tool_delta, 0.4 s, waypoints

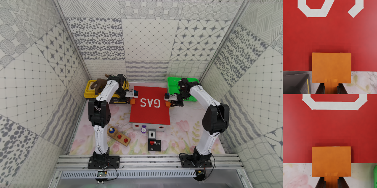R 253 743 502, -41 91 3, 5 -1 100, 16. L -84 742 526, 42 91 -3, -7 0 -100, 16. Camera 886, 2 77 63, 100 -2 0

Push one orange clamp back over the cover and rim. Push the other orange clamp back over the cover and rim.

R533502504501514496484 L529502505500513505484
